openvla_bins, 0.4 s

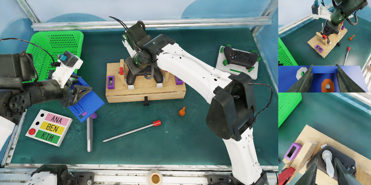R -14 -116 716, -24 1 97, 84 -50 21, 40. L -180 -27 556, 57 -19 80, 71 61 -36, 52. Camera 708, -5 -47 -88

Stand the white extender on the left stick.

130 121 105 127 129 127 114 128 128 128 128 128 128 138
